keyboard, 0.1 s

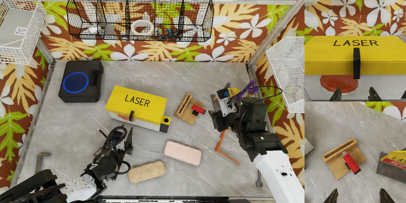R 259 636 290, -20 68 71, 92 -12 38, 54. L -93 694 232, 27 9 96, 96 0 -27, 35. Camera 834, 1 89 46, 100 -1 0

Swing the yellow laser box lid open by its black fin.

R> a4 r3 w4 k1 q1 L> x1
